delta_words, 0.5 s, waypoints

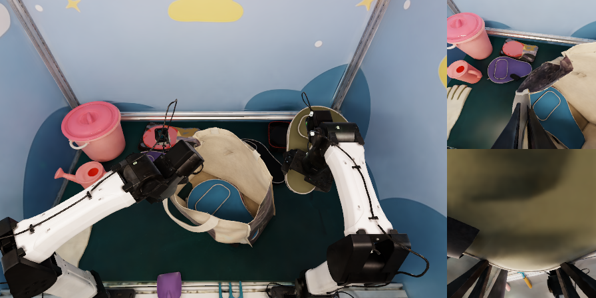R 240 635 406, -6 98 17, 88 13 -47, 94. L -149 591 419, -12 67 74, 99 0 17, 12. Camera 879, 1 77 63, 100 -1 0

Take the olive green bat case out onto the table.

R right 12 down 75 away 29 tipnear 9 cw 14 tipleft 5 close 34 L right 12 down 7 away 4 tipright 5 close 3
